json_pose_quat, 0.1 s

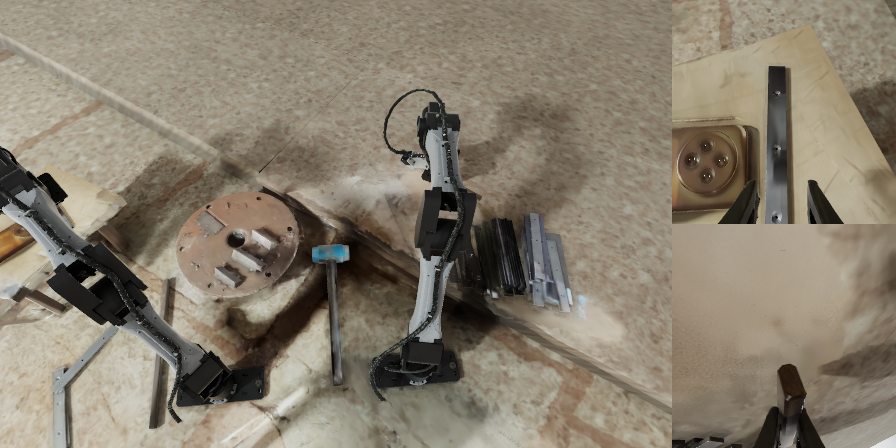R 451 -385 146, 9 -42 -90, 77 -55 33, 13. L 398 605 262, 54 44 -72, 63 -78 0, 32. Camera -182 -45 940, 55 -3 -84, -8 -100 -2
{"right": {"position": [0.451, -0.385, 0.146], "rotation": [0.214, 0.878, 0.424, -0.054], "gripper": 0.013}, "left": {"position": [0.398, 0.605, 0.262], "rotation": [0.124, -0.873, -0.311, -0.353], "gripper": 0.032}}

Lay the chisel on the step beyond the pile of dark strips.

{"right": {"position": [0.456, -0.386, 0.119], "rotation": [0.189, 0.875, 0.439, -0.079], "gripper": 0.000}, "left": {"position": [0.398, 0.605, 0.261]}}
